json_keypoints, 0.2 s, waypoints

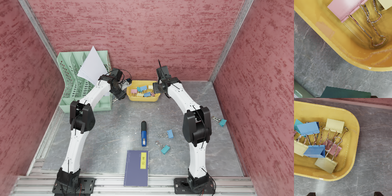R 519 -146 170, 60 10 -79, 16 -99 0, 60. L 540 116 75, 34 -13 -93, -72 -67 -17, 50. Camera -117 -64 886, 61 0 -79, 0 -100 0
{"right": {"points": [447.0, -158.2, 265.2, 512.7, -106.8, 170.1, 525.2, -185.9, 169.7]}, "left": {"points": [498.8, 132.5, 186.6, 514.9, 92.8, 69.2, 565.3, 140.0, 81.0]}}

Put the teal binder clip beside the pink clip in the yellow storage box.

{"right": {"points": [447.2, -158.2, 265.5, 512.8, -106.7, 170.3, 525.3, -185.9, 169.9]}, "left": {"points": [492.1, 134.6, 200.5, 514.8, 100.6, 84.7, 552.7, 136.1, 93.7]}}
